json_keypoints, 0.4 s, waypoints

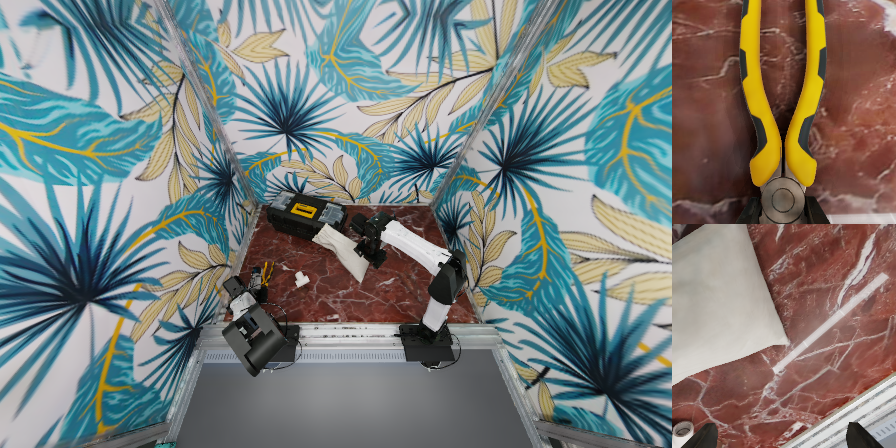R 247 -81 179, -1 -1 -100, -71 -70 2, 74. L 184 394 15, 54 -2 -84, 0 -100 2, 24. Camera -120 59 891, 62 0 -78, 0 -100 0
{"right": {"points": [248.8, -79.1, 299.3, 281.0, -47.5, 178.5, 214.0, -113.8, 180.1]}, "left": {"points": [118.9, 396.2, 115.8, 183.7, 372.4, 15.2, 183.8, 416.5, 14.5]}}

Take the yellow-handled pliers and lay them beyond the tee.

{"right": {"points": [248.8, -79.1, 299.3, 281.0, -47.7, 178.5, 214.0, -113.7, 180.1]}, "left": {"points": [119.0, 396.7, 115.8, 183.9, 365.5, 15.4, 183.7, 424.9, 14.4]}}
